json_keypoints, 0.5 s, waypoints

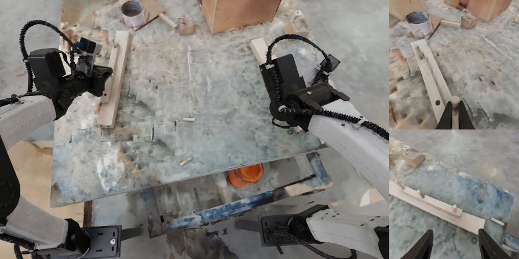R 342 -313 177, 52 -62 -59, -77 -64 0, 56. L 478 231 106, 70 -50 -51, -55 -83 6, 8. Camera 42 14 708, 36 -5 -93, -6 -100 4
{"right": {"points": [279.9, -238.2, 247.5, 370.9, -288.5, 176.6, 312.7, -337.1, 176.9]}, "left": {"points": [393.8, 291.3, 166.3, 470.4, 219.5, 106.6, 485.7, 242.8, 104.8]}}

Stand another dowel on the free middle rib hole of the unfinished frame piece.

{"right": {"points": [280.0, -238.2, 247.5, 371.2, -288.3, 176.6, 312.5, -337.3, 176.9]}, "left": {"points": [406.3, 309.3, 155.4, 493.0, 231.4, 124.5, 506.8, 250.2, 124.7]}}
